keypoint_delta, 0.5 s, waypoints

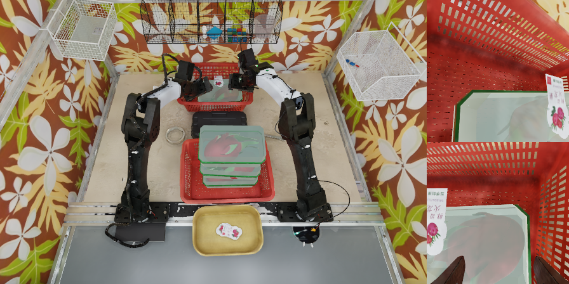R 98 789 741, -27 83 49, 96 26 7, 67. L -58 806 731, 43 73 54, 84 -54 6, 92. Camera 887, -1 87 49, 100 1 0

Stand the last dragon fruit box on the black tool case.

R474503494481489493486500506 L527501494509488491522492506
